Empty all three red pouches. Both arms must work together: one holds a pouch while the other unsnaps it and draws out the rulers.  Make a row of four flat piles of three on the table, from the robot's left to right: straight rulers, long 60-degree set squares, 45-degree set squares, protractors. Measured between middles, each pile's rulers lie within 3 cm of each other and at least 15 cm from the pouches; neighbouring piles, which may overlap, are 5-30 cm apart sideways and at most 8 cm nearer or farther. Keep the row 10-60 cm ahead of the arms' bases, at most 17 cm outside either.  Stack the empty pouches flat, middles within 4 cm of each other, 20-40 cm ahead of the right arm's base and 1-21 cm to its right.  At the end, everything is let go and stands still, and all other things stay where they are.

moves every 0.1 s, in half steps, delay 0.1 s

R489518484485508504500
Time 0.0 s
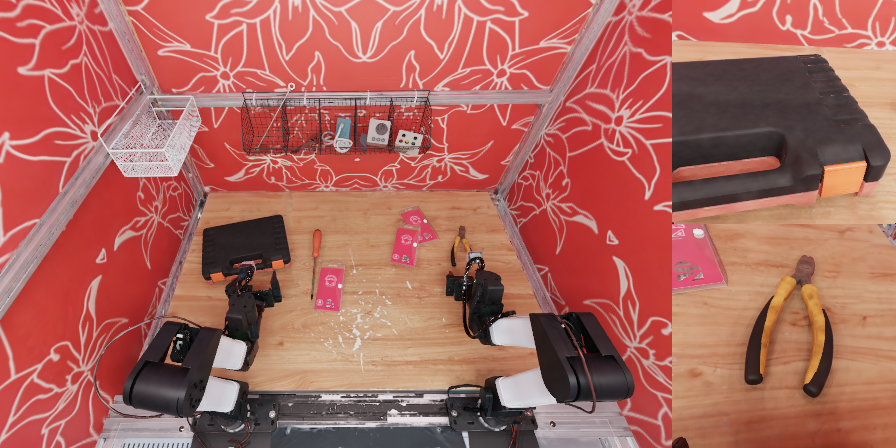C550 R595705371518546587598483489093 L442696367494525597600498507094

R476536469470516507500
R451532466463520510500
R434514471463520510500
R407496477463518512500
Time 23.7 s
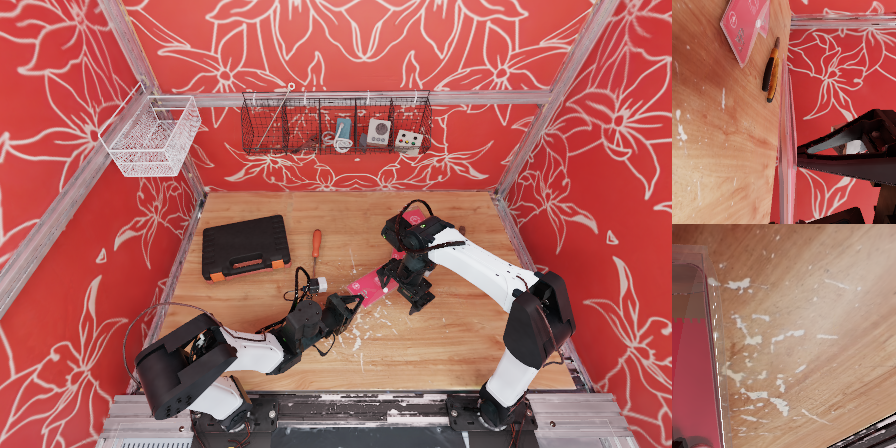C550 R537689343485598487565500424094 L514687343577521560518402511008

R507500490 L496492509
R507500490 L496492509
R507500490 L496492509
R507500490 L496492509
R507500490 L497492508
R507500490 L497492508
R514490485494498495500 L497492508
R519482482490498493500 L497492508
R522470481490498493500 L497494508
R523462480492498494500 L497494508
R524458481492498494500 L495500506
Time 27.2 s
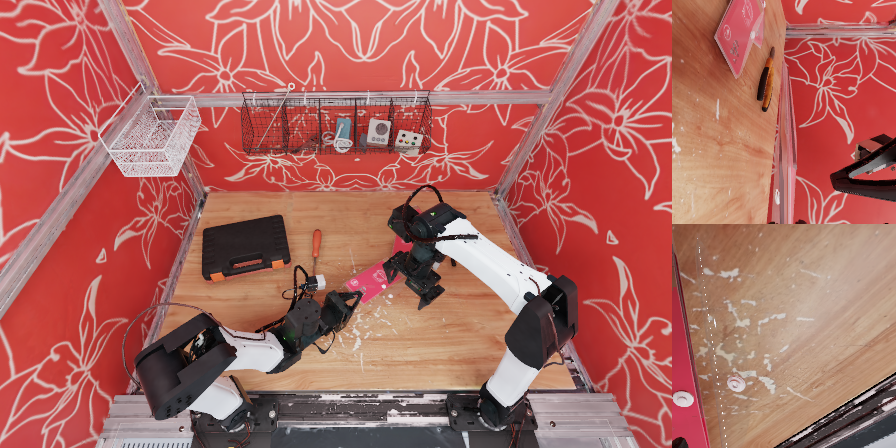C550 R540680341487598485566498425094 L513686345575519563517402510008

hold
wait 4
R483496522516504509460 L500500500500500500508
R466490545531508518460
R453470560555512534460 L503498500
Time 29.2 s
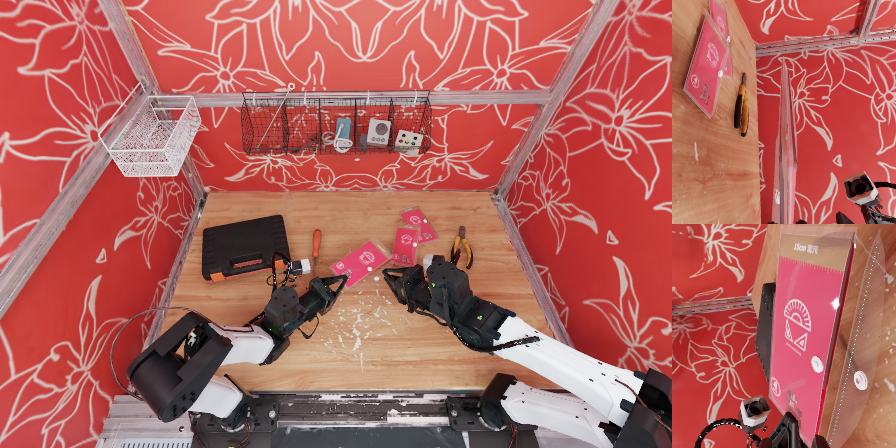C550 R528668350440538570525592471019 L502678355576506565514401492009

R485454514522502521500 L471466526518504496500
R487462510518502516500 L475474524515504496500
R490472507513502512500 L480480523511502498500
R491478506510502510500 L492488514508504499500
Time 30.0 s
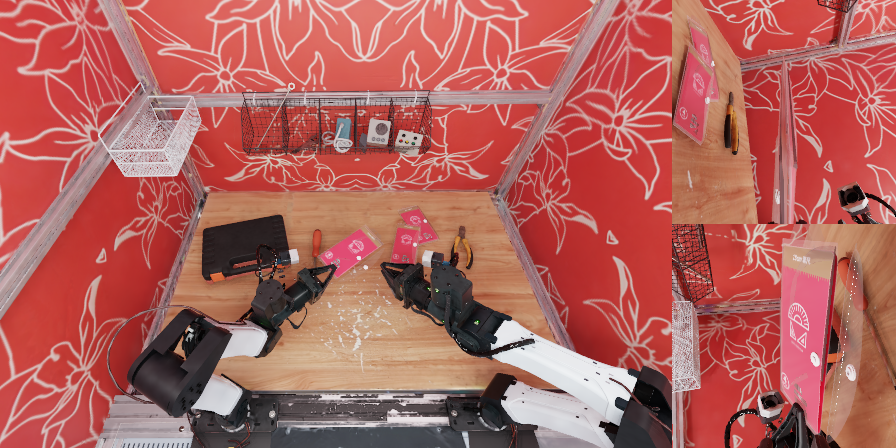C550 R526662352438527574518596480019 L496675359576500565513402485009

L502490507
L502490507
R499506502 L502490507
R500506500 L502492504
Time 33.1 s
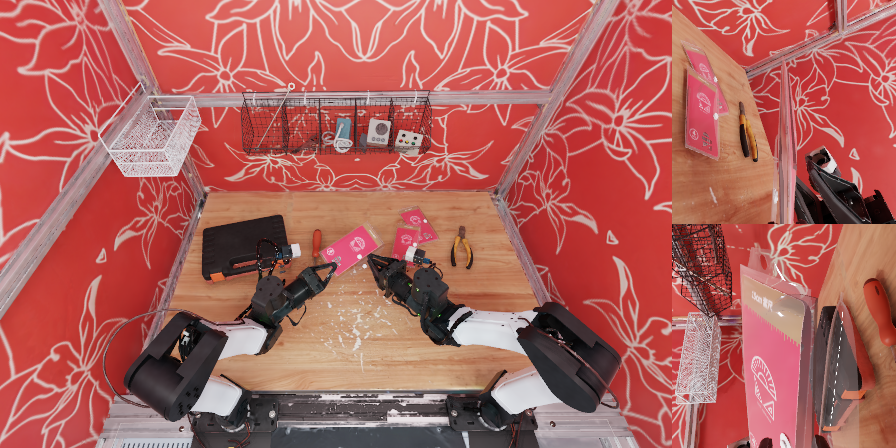C550 R520673365438511578508599492019 L497673360577500564528410467009

R500498503 L504476491518502509500
L503480492512500504500
L505486494507500500500
L505490494
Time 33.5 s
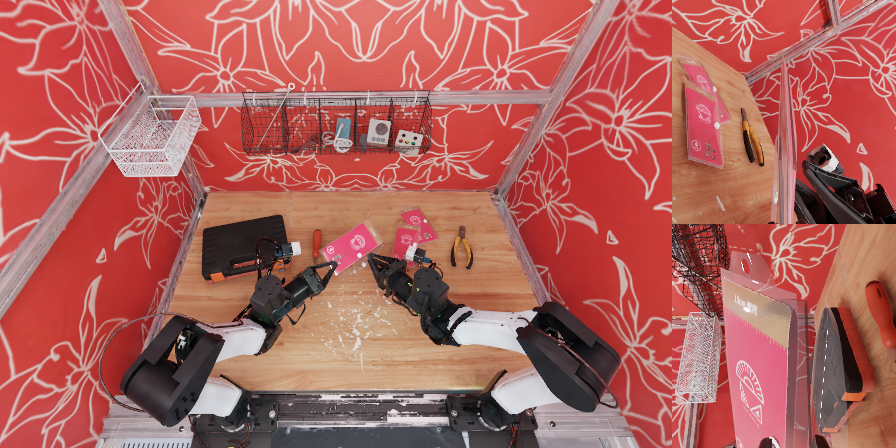C550 R520673366438511578508599493019 L497671359577499564532414460009

L504490495
L502490494
L501490496
L501492496
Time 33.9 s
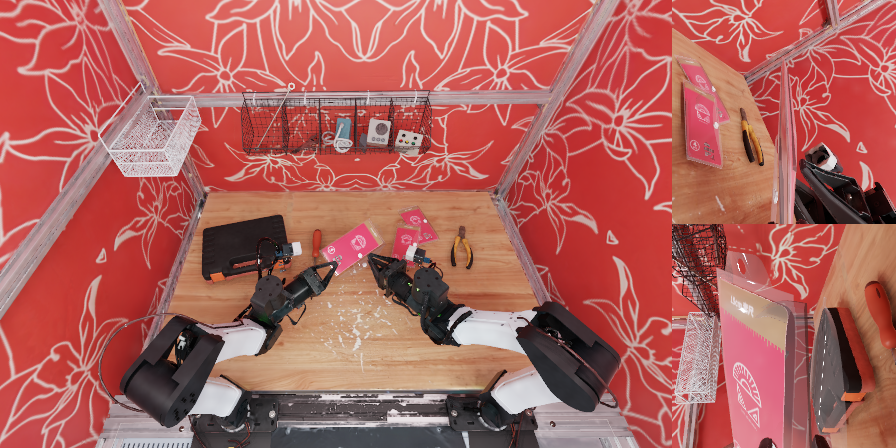C550 R520673366438511578508599493019 L497670359577498564532415459009

hold
hold
hold
hold
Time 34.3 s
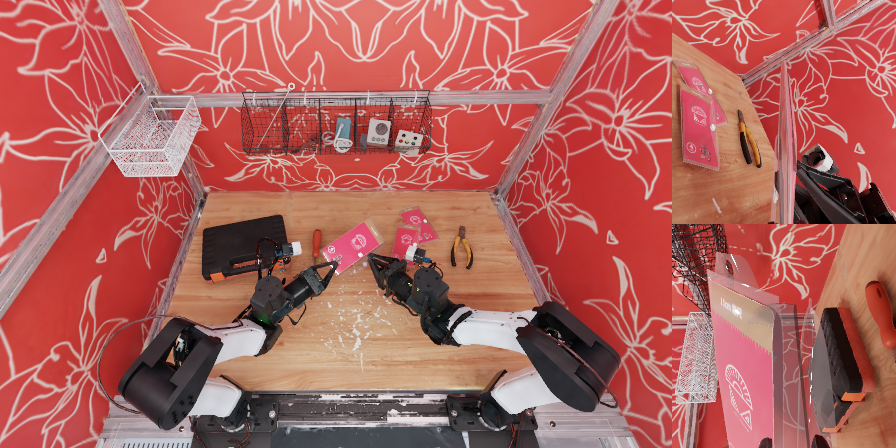C550 R520673366438510578508599493019 L497670359577498564532415459009

L499500502485502486500
L498500503472504471500
L496506505462504464500
L498510503459504462500
L496512502460504463500
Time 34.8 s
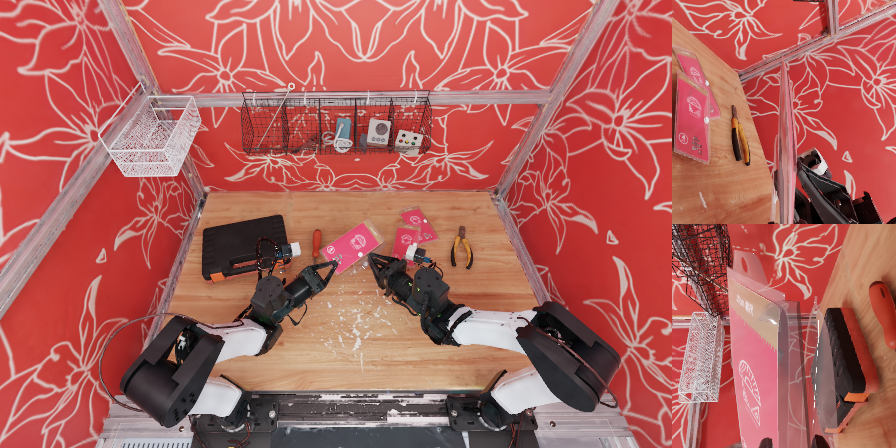C550 R520672366438509578508600494019 L497671359576498565522406472009

L494512501462504461500
R500504500 L494514501462504461500
L494514501462502461500
R500504500 L496520499465502466500
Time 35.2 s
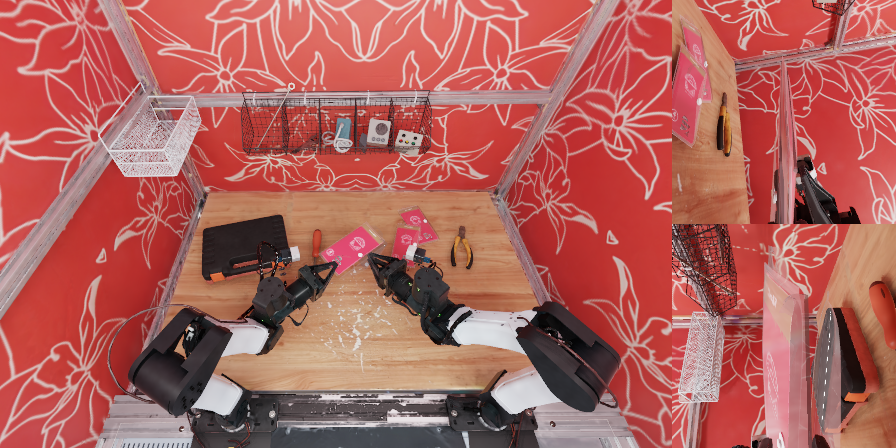C550 R520672366438509578508600494019 L497674360576499565506401491009

L494526498466502472500
L495520496477502480500
L495512496485502486500
L495508496492502491500
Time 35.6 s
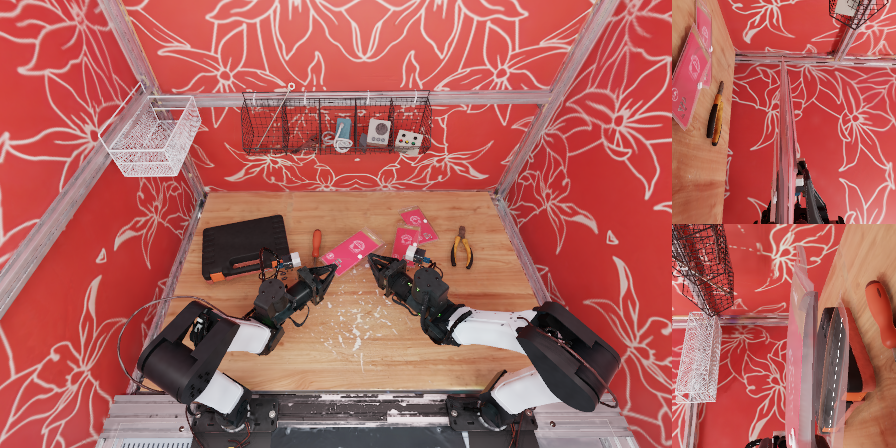C550 R520673366438510578508599493019 L497677360576500565497400503009

L495506496495502494500
L495506496496502495500
L495506496
L497504498
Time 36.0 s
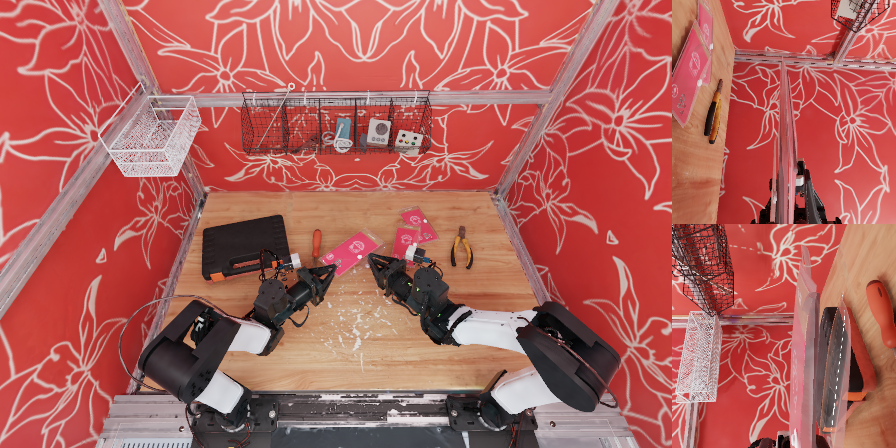C550 R520673366438510578508599493019 L497677360576499565495400505009

hold
hold
hold
hold
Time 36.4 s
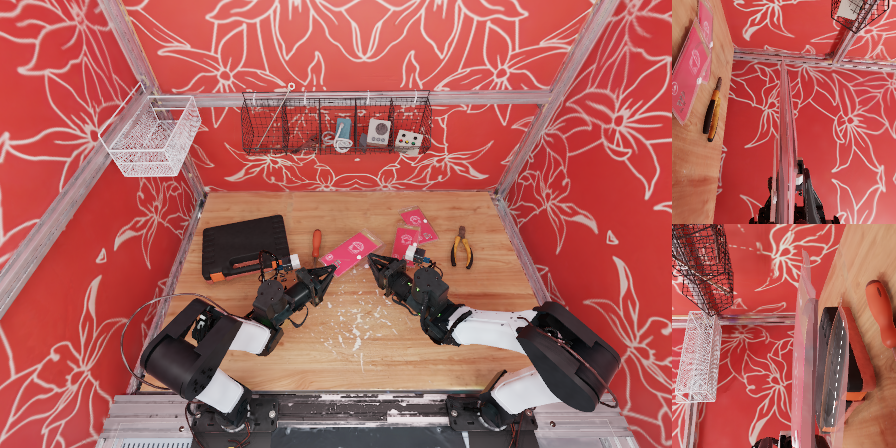C550 R520673366438511578508599493019 L496677360576499565494400505009

R499500502502500501495
R499500502503500502495
R500508503502500501492
R500512503500500500493
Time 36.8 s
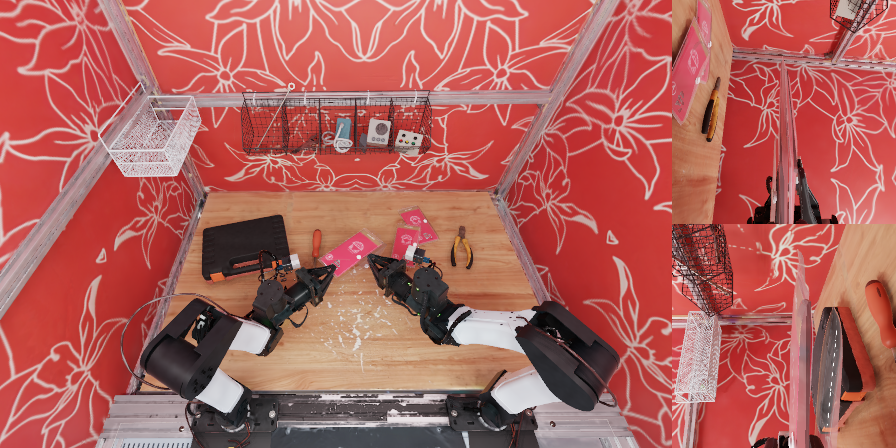C550 R520674366438510578508599493011 L496677360576499565494400505009

R502512501498500499495
R503510500498500499495
R510510490
R518514479497500498500
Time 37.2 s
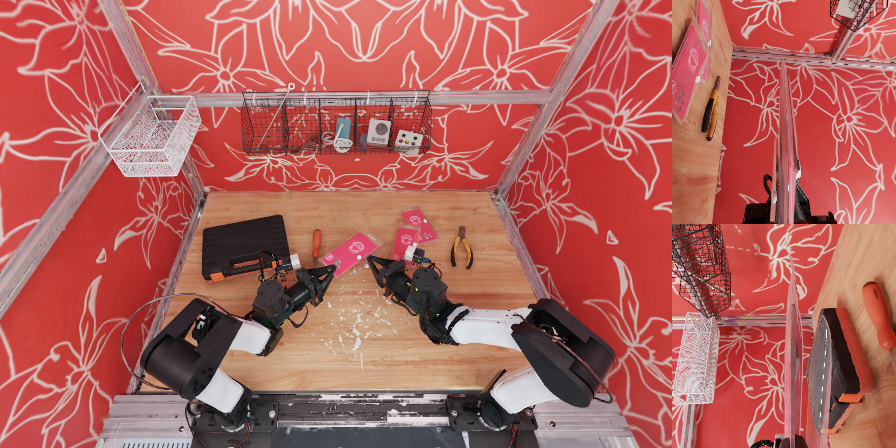C550 R520674366438511578508599493001 L496677360576499565494400505009

R533522460492500494500
R546530445489500492500
R562520424492500491505 L496502505
R573510410493500492500 L495502506
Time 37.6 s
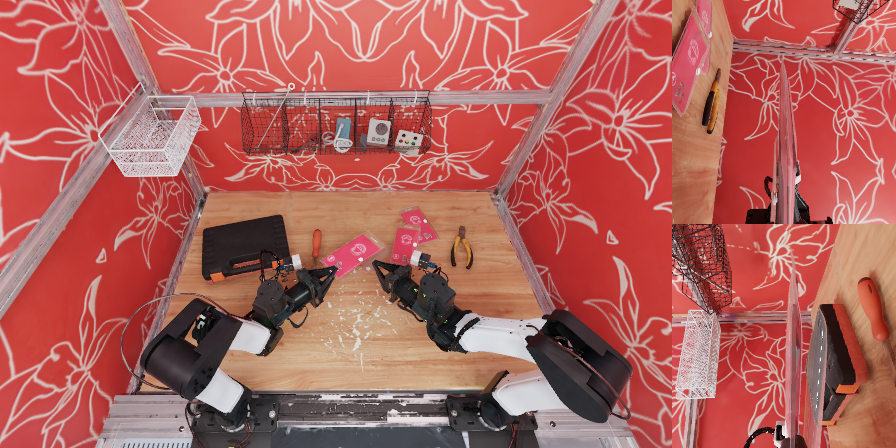C550 R525674360438512578509599492001 L497677359578499563494400506009

R564498418498500499500 L495500506
R548484436503500502500 L498502503
R525500466 L499504502
R514518485
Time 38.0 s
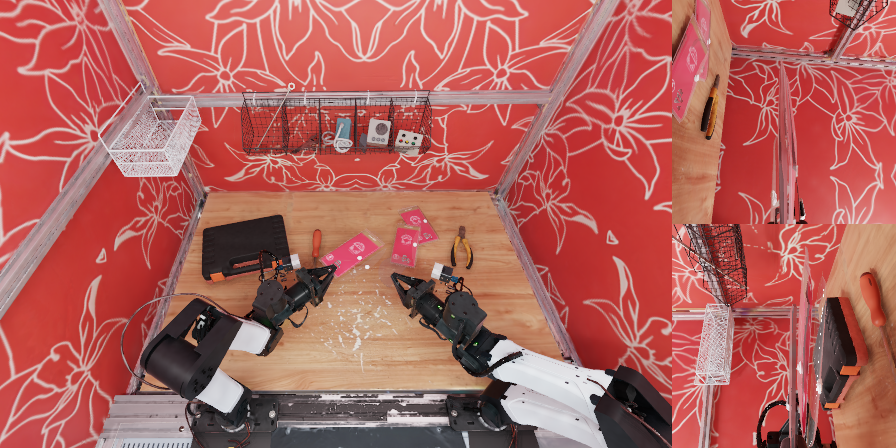C550 R534669349438507578506600495001 L496677360576498564494400505009

R506524492495500494500
R505522494
R505518494
R503514492
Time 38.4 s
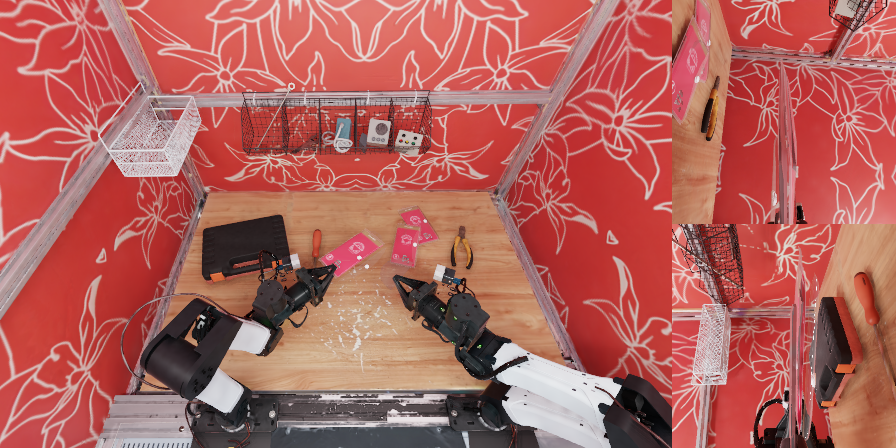C550 R535671349438510578508599493001 L496677360576498564494400505009

R502508494
hold
R501494498
R500496500
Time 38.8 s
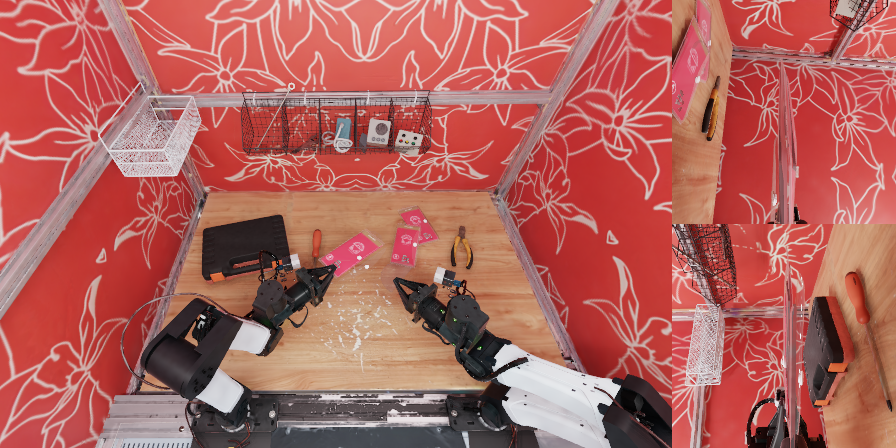C550 R535672348438511578508599492001 L496677360576498564494400505009

hold
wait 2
R499540482487486488500
R498580463475472474500
R523612452463464462500
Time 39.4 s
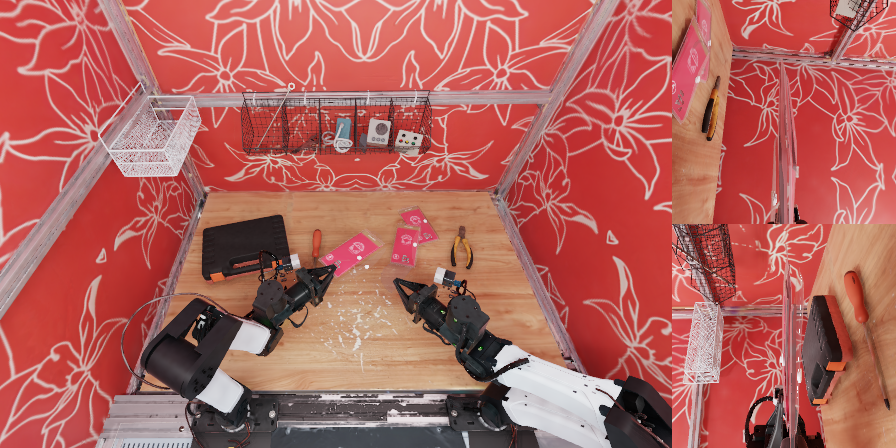C550 R535675347436516575513599490001 L496677360576498564494400505009

R550630447456462455500
R582628451453466452500
R596624449452466454500
R602596471459478464500
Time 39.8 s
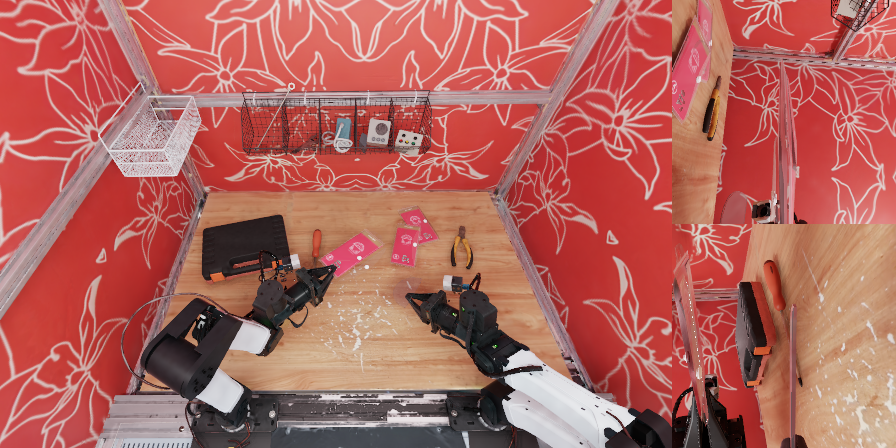C550 R550693344438544565535589473001 L496677360576499564494400505009

R598558493469486474500
R560536500482486487500
R528536496488486493500
R499540482490484500500
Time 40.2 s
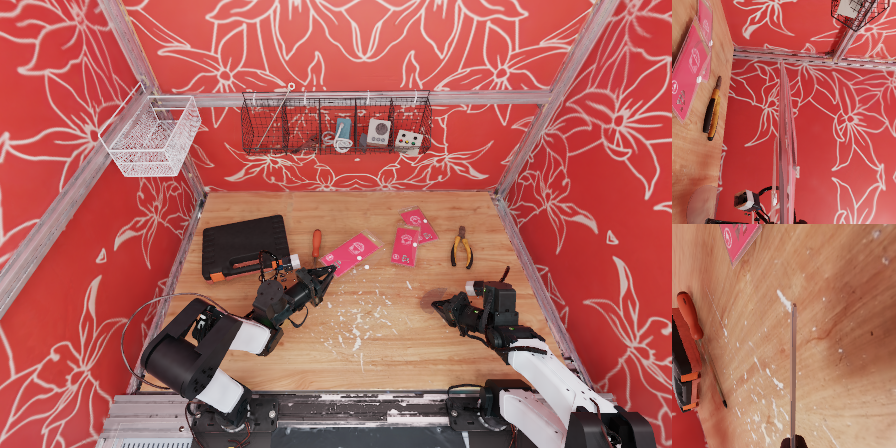C550 R565704345445561557545579459001 L496677360576499564494400505009

R493536480490488503500
R492526484492492504500
R493510492496496505500
R494496501502496504500
